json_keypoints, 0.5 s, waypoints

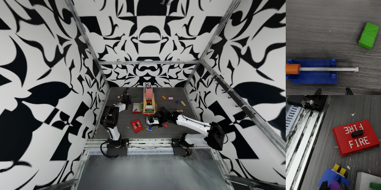R 128 -9 147, -15 71 -69, 97 25 4, 14. L 460 257 76, 74 6 -67, 9 -100 1, 26. Camera -116 79 904, 62 -1 -78, -1 -100 1
{"right": {"points": [146.5, -93.9, 230.3, 111.5, -13.3, 146.8, 144.7, -4.8, 148.1]}, "left": {"points": [371.1, 249.5, 156.3, 462.3, 233.9, 76.5, 458.3, 279.5, 76.1]}}

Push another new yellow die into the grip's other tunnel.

{"right": {"points": [146.4, -94.1, 226.8, 117.8, -12.5, 143.0, 137.2, -7.5, 143.6]}, "left": {"points": [371.1, 249.5, 156.3, 462.3, 233.8, 76.5, 458.3, 279.6, 76.1]}}
